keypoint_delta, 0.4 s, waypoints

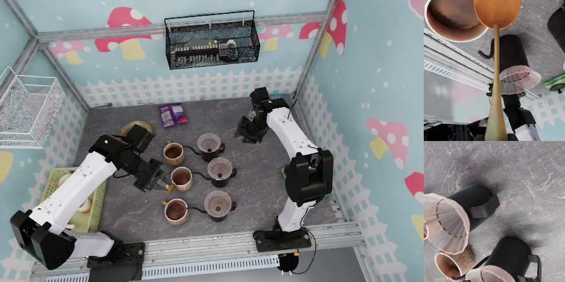R 99 752 508, -42 89 15, 85 45 -29, 39. L -164 708 288, 54 83 -14, 50 -18 84, 16. Camera 933, -2 84 55, 100 2 0

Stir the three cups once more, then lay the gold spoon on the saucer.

R500500500496498501504502499 L512535468509487469531475493
